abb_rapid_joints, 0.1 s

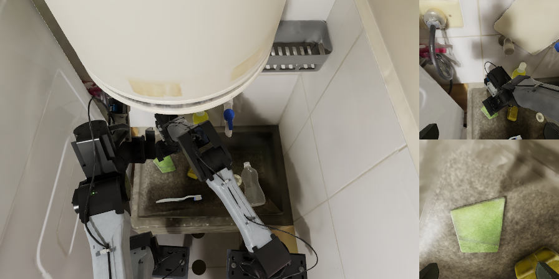R joints 36 170 120 -31 -10 3, 409 176 39, 3 24 -97, 56 -81 -19, 88. L joints 19 45 43 -33 15 10, 273 201 478, 83 0 -56, 1 -100 1, 92. Camera -42 4 1097, 44 1 -90, 6 -100 1
T_ROB_R: MoveAbsJ [35.7,170.0,120.4,-30.6,-10.4,2.7], vmax, fine, tool0;
T_ROB_R: g_MoveTo 88.0;
T_ROB_L: MoveAbsJ [18.8,44.9,42.7,-33.1,15.4,10.1], vmax, fine, tool0;
T_ROB_L: g_MoveTo 92.2;

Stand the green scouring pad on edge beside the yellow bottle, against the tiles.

T_ROB_R: MoveAbsJ [36.4,174.9,126.4,-34.3,-12.1,0.5], vmax, fine, tool0;
T_ROB_R: g_MoveTo 88.4;
